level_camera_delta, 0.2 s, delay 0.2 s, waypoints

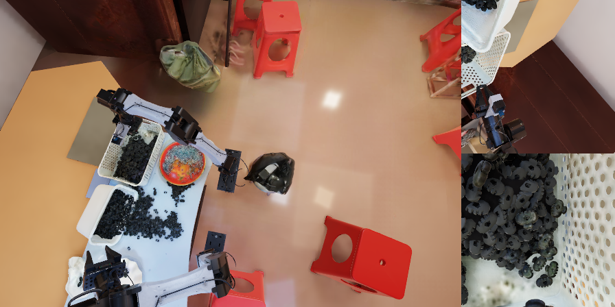R -453 971 397, -29 94 -18, -93 -23 30, 22. L -399 758 -81, -59 46 66, -74 -63 -22, 47. Camera 1115, 0 96 29, 100 0 0

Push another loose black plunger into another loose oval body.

R501508501500500497478 L500500499500500500501
